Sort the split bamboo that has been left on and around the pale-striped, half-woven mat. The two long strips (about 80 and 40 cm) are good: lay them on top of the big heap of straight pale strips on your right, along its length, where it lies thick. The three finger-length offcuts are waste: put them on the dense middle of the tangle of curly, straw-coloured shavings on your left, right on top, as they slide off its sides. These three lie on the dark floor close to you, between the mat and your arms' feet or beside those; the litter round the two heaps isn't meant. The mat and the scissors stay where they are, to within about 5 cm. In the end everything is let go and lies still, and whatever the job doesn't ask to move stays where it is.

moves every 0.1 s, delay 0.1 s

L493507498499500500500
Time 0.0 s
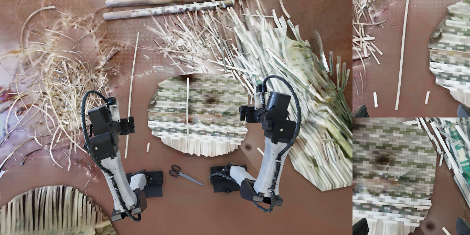C578 R582698300499588548600499504093 L443699288497589546600499508093

L487514497498499500500
L471533492494498500487
L460545488492498499487
L453555483491499499481
L452558481492501499487
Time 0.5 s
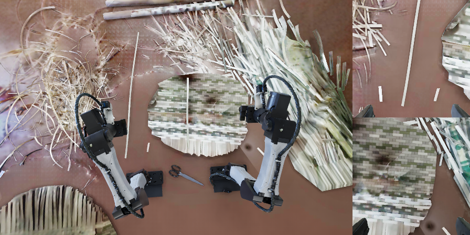C578 R582698300499588548600499504093 L432710284495593537599499515078

L455562477492503499484
L457563474491503499490
L464562466491503499485
L469561460492503500489
L475562458492503501486
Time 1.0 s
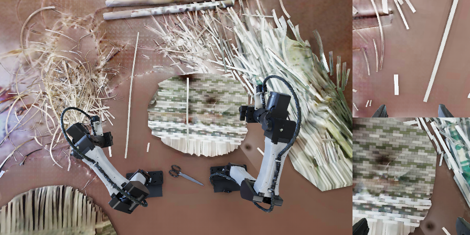C578 R582698300499588548600499504093 L415737270497597523598498521051

L479562460493503501491
L484557474495503501495
L488551485497503502500
L491536496499504503500
L494525500501503502500
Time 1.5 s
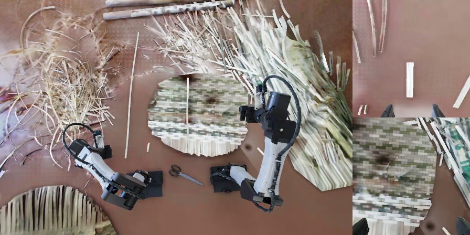C578 R582698300499588548600499504093 L409760257498599513598499521040

L494513501
L498507500
L501504498
L505504497
L506504496499500497500
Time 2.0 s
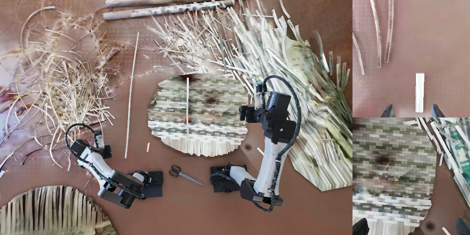C578 R582698300499588548600499504093 L406764258494599515598503519040

L507504496499500497500
L506503496499500497500
L505502498
L503501499
L503501500
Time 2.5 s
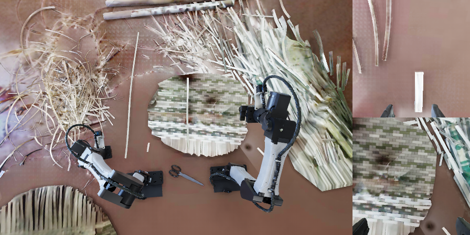C578 R582698300499588548600499504093 L407765257495599515598502519040

L503501500
L503500500
L502500500
hold
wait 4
L501502499500499500488
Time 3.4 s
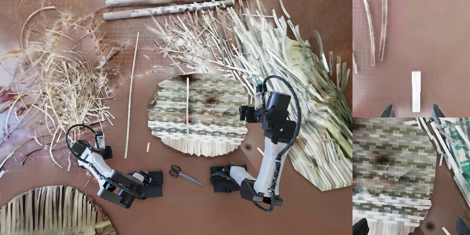C578 R582698300499588548600499504093 L408765257496599515598501519040

L502505499500499500488
L504507498500499500494
L503508498
L501507500
L500506501
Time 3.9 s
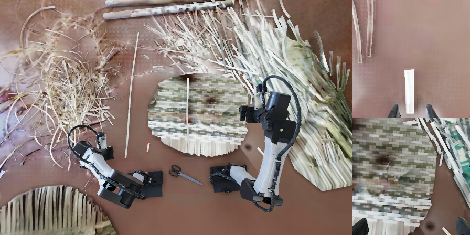C578 R582698300499588548600499504093 L410768255499599513598499519028

L498504502501499503500
L497505502501499503500
L495505503501499503500
L495507503501499503500
L495508503
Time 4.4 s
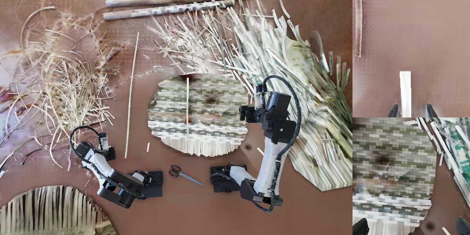C578 R582698300499588548600499504093 L411770255498599514598499519028

L496509502
L496509502
L500500500500500500500
hold
L500499500
L499498501
L499498501
L499498501500500501472
L499498501500500501472
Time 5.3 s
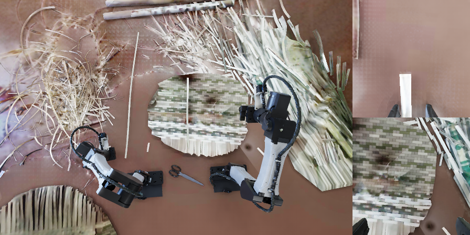C578 R582698300499588548600499504093 L411771255498599514598499519019

L499498501500500501490
L499498501500500501493
L499498500500500501493
L498498500500500501493
L498498500
L498498500
L498499501
L498498501
L498499500
L498499500
L498499500
L498499501
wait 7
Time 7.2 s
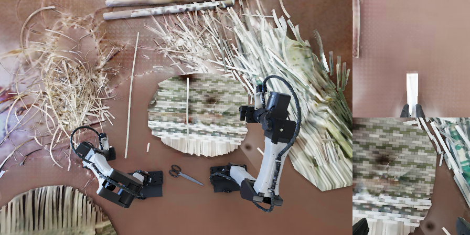C578 R582698300499588548600499504093 L411771255498599513598499519008

hold
R507506497498498500500 L499490501
R514512495497496500500 L499481500
R531528488493490500489 L495460506502498500493
R542540482490484500489 L493446511502497499493
R548549476487478499484 L481452529506493498493
R547554474486473499489 L473467543509490497493
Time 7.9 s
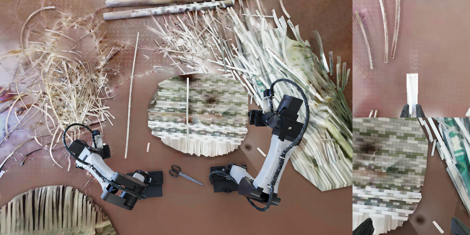C578 R595707295499592540600498506081 L404757259491598517598505521008

R543556469486469499485 L468483554511487495493
R541557464487468498490 L464492560512486495493
R536556457488468497487 L458491564513484498493
R533555452488468495492 L453489568515484501493
R527555445487469494487 L449491570516483503493
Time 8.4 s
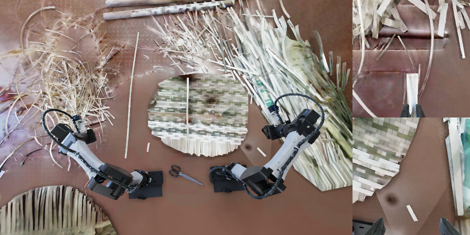C578 R615731281492598520595501532058 L388746280487595529594503535008

R524554440487470493491 L448495570516483503493
R519556443488472493488 L447500571516483504493
R518556448490474492492 L445503571515484505493
R514550465494479493500 L444507571515484507493
R512545478496484493500 L442510570514483508493
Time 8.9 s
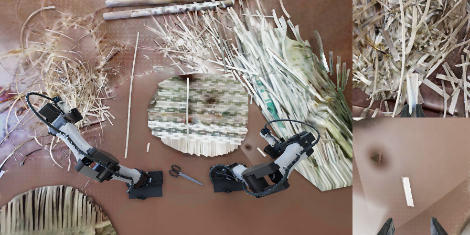C578 R622755258494600502582504556040 L367743307474587542585501552008

R510532492499489495500 L441512569513483509493
R506524497499494497500 L440513569513483509493
R503513498500497499500 L449519556511485508493
R499507497 L460526543508487507493
R495504496499499503500 L476531523504491504493
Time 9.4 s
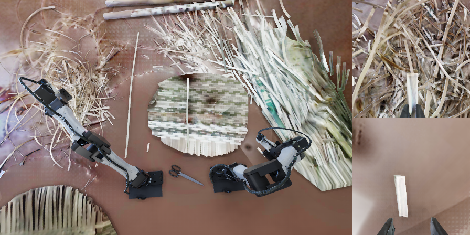C578 R626766256502600501576498565040 L346746333457576549575500566008

R493503495498499504500 L485529514503494503493
R491503494498499505500 L491523507502496502493
R491503494498499505500 L493519506502497502493
R491503494498499505500 L496521504
R491502495498500504500 L498523503
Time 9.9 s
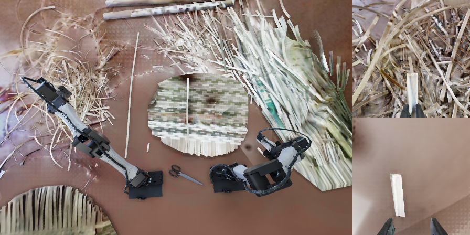C578 R627766255502600501576498565040 L342750337451572549571500571008

R492502497498500503500 L499522503499500499519
R495501498 L499521503499500500519
R498500499 L499521503499500500514
L499521503
L499520502
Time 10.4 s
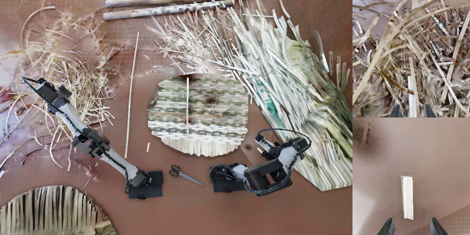C578 R625766254499600499576501565040 L341751337451572549570500571026

L500516502
L500508501
hold
L500496500
L500496500
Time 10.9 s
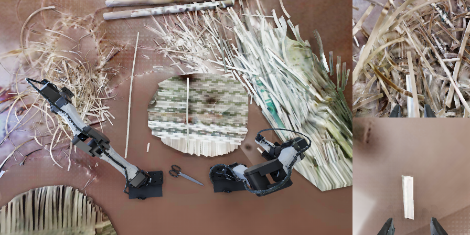C578 R625766254499600499576501565040 L342757338451573548570500571026

L500497499
L500495500
L500495500
L500495500
L500496500
L500496500
L500496500
L500496500
L500496500
L500496500
L500496500
L500496500
L500496500
L500496500
L500496500
L500496500
L500496500
L500496500
L500496500
L499496500
L500496500
R500502499501500500488 L500496500
R499505497501501500488 L500496500
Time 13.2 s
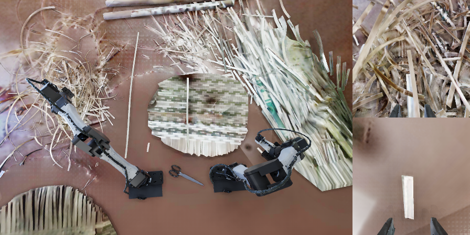C578 R625766254499600499576501565037 L342757337451573548570500571026

R498507496500501500493 L500498500
R496509494
R496510493 L500502500
R497510494 L500503500
R498511496 L500503500
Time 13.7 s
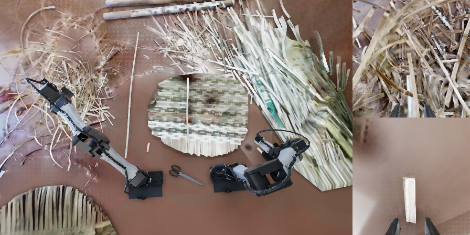C578 R624768253499600499577501564028 L342755338451573548570500571026

R498511498 L500503500
R498512498 L500503500
R498512498 L500503500
R499512498 L500503500
R500500500 L500502500
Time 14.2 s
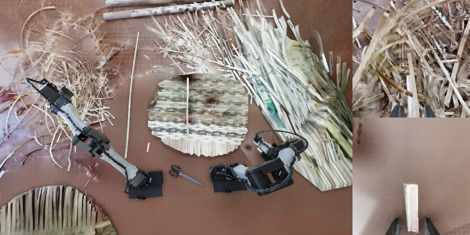C578 R624771253499600499577501564028 L342755338451573548570500571026

L500502500
R500499500 L500503500
L500502500
R500499500500500500472 L500502500
R500499500500500500472 L500502500
R500499500500500500490 L500502500
R500499500500500500491 L500502500
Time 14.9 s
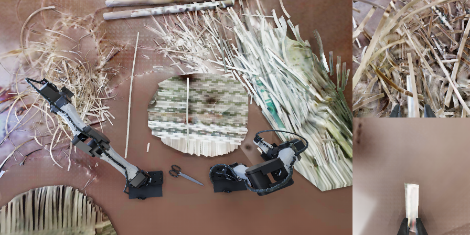C578 R624771253499600499577501564010 L342755338451573548570500571026

R500499500500500500491 L500502500
L500502500
L500502500
L500502500
hold
L500502500
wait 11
R500492500 L500493500
R500485500 L500484500
R498465504499501501491 L517471498501503495500
R494450507498502502491 L535462497503506490500
R482447519494505507491 L561467493504510483500
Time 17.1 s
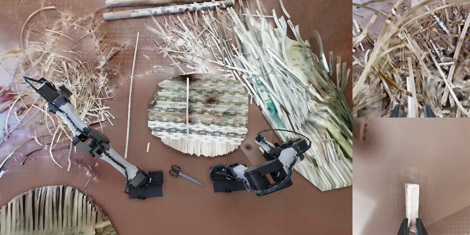C578 R626765254500600499577501564010 L342752337452573548571499571026

R466453529490509514491 L581464492507513479500
R452468538486513521491 L591464494509515477505
R447480539483518525491 L592467496510516476505
R444486540483521527491 L591474496510516475505
R444485541484522527491 L592480493509516473500
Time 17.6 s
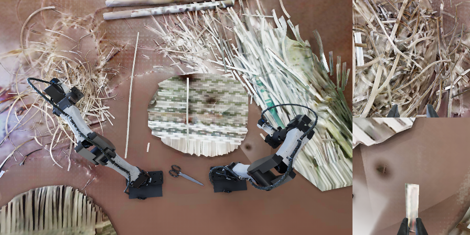C578 R617748272488599490579516559010 L371744334480579558578477558031

R442483541491523526491 L593482491508516472500
R438483541497524525491 L594480491508516472500
R432483537500524528491 L594479491508516472500
R429484538501524532491 L595479490508516472500
R428486537499523536491 L594479489508515472500
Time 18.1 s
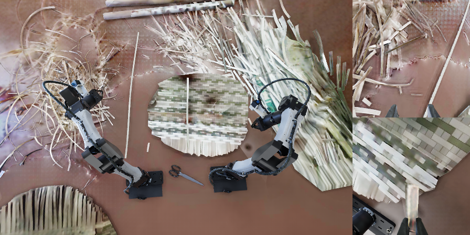C578 R598742290460591491583540540010 L404741332517575564576449541032

R426487537496521538491 L593480489508515472500
R424487534492519539491 L592479490508515472506
R423487531488517540491 L590478491509515472506
R422488526483515538491 L589479491508515471500
R423489523479512536491 L588479490508515471500
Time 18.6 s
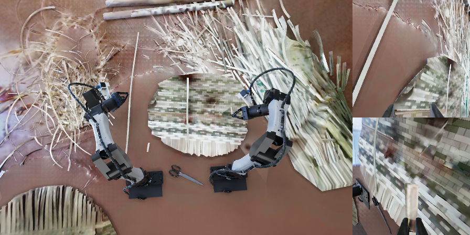C578 R572739302427568498566572522010 L439739328551561560561425525038

R422489520482513534491 L587478490508514471500
R424489519486515532491 L586477490508514471500
R426489520492518531491 L584476491509514471505
R428486524499519531491 L582474493509514471505
R431479528505519530491 L578474493509513472500
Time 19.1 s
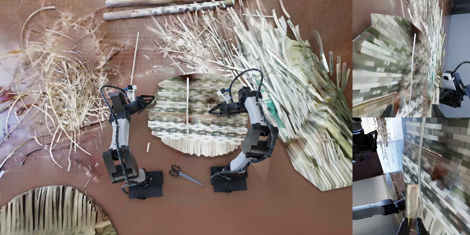C578 R542741306408540497540592495010 L474740324578538550536408514041

R432474533509519531491 L575472494509512472500
R434475532510517531491 L562474496509510475500
R429474525510515532491 L552479497507509478500
R430468516510512531491 L536480496506506483500
R434462511512511530491 L523479497507504488500
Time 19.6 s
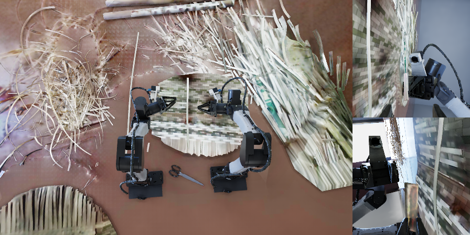C578 R530744313405528512526596489010 L502738322591511539509401508042

R444462505511510528491 L509481497506502493500
R454463500509508525491 L503488498504500496500
R463463496509507523491 L499495498
R473463494509505520491 L499499498
R482465495510504516491 L499501498
